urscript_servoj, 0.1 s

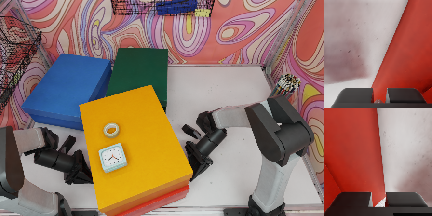R joints 24 109 54 -53 -51 -6, 129 -108 48, -49 64 -59, 11 -63 -77, 0. L joints 18 89 33 -56 41 -3, 120 225 52, -6 -71 -70, 51 -62 60, 0. Camera -110 3 768, 60 -1 -80, -2 -100 1
servoj([0.4124, 1.9070, 0.9376, -0.9202, -0.8984, -0.0985]) # right
rq_move(255) # right
servoj([0.3225, 1.5530, 0.5824, -0.9781, 0.7206, -0.0490]) # left
rq_move(255) # left

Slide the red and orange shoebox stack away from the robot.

servoj([0.4259, 1.9140, 0.9212, -0.9120, -0.9091, -0.0935]) # right
servoj([0.3055, 1.5473, 0.5473, -0.9585, 0.7184, -0.0715]) # left
